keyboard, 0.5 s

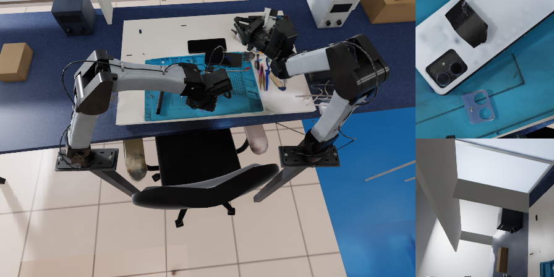R 110 583 696, -70 -3 71, 13 98 17, 23. L -4 748 478, 9 91 41, 97 2 -26, 43. Camera 815, 1 91 40, 100 -1 0

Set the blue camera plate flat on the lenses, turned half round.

L> a1 s13 k1 q8 x1
